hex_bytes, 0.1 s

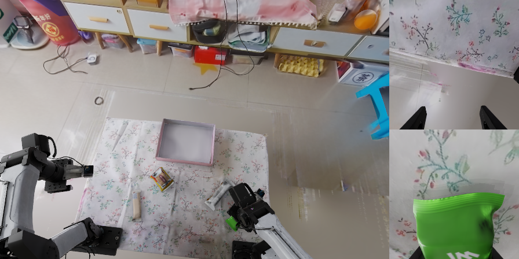R 191 908 36, -1 100 1, 73 2 -68, 55. L -445 796 154, -1 100 0, 15 0 -99, 62. Camera 920, 1 91 41, 100 -2 0

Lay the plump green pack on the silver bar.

7FF8037C27FE7FE7B0730800800800800800800555
